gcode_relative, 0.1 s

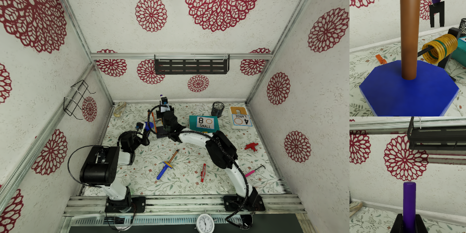R 495 122 266, 97 24 8, 24 -97 -2, 12. L 388 219 124, 85 -46 -24, -48 -88 0, 19. Camera -127 54 885, 64 -1 -77, -1 -100 0

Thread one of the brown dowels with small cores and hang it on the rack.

T1 G91 G1 X0.1 Y-0.2 Z-2.7 A-0.1 B0.2 C-0.1 S0.0
T2 G91 G1 X0.0 Y0.0 Z0.0 A0.0 B0.0 C0.0 S0.0
